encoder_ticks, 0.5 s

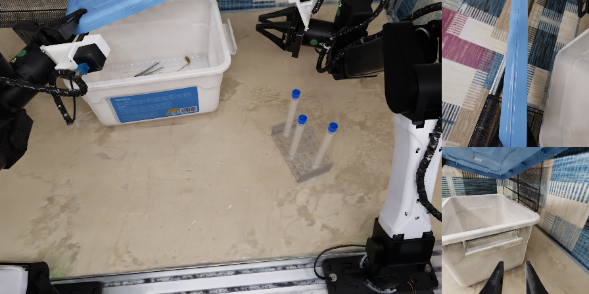R joints 0 124 71 53 -69 -2, 500 -151 171, 37 93 -1, 93 -37 2, 25. L joints -6 71 39 38 30 69, 387 179 302, 81 -59 7, -14 -30 -94, 14. Camera -119 -1 714, 51 -5 -86, -9 -100 0
2043,3454,2857,2648,1266,2025,25,1984,2861,2496,2479,2384,2832,14

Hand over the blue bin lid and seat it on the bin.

2036,3506,2912,2484,1257,1895,26,2107,2940,2445,2617,2546,3007,0
